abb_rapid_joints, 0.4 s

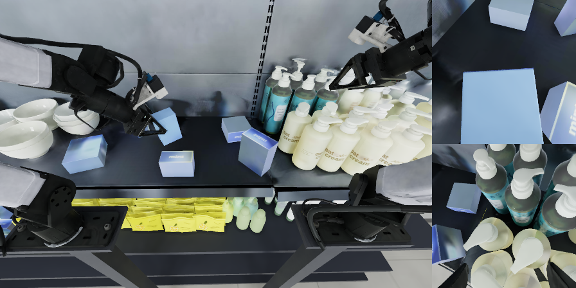R joints -26 62 62 -66 -34 -36, 246 -323 230, 56 35 -75, 37 -92 -16, 71. L joints -15 68 34 -22 32 37, 247 152 106, 33 -64 -70, -88 -47 1, 44. Camera -165 3 404, 75 -2 -66, -2 -100 1
T_ROB_R: MoveAbsJ [-26.1,61.7,62.4,-65.8,-34.1,-36.3], vmax, fine, tool0;
T_ROB_R: g_MoveTo 71.5;
T_ROB_L: MoveAbsJ [-15.0,67.6,33.8,-22.3,32.3,36.8], vmax, fine, tool0;
T_ROB_L: g_MoveTo 44.2;

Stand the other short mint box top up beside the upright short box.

T_ROB_R: MoveAbsJ [-19.3,68.0,67.9,-63.8,-40.5,-43.1], vmax, fine, tool0;
T_ROB_L: MoveAbsJ [-18.0,70.4,38.1,-12.1,43.5,31.9], vmax, fine, tool0;
T_ROB_L: g_MoveTo 34.1;
